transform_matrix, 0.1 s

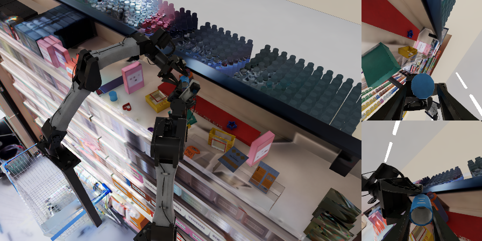R 496 27 232, 83 53 19, 55 -67 -51, 38. L 508 50 240, 8 -91 -41, 36 -36 86, 59. Camera -190 -532 1023, 50 42 -75, 64 -77 0
right matrix: 0.140 0.545 0.827 0.496 -0.526 -0.666 0.528 0.027 0.839 -0.509 0.194 0.232; gripper: 0.038
left matrix: 0.929 0.362 0.076 0.508 0.214 -0.359 -0.908 0.050 -0.302 0.860 -0.411 0.240; gripper: 0.059

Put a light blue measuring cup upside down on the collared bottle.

right matrix: 0.142 0.544 0.827 0.496 -0.528 -0.665 0.528 0.027 0.838 -0.511 0.193 0.232; gripper: 0.033
left matrix: 0.935 0.342 0.095 0.512 0.228 -0.373 -0.900 0.043 -0.272 0.863 -0.426 0.235; gripper: 0.058
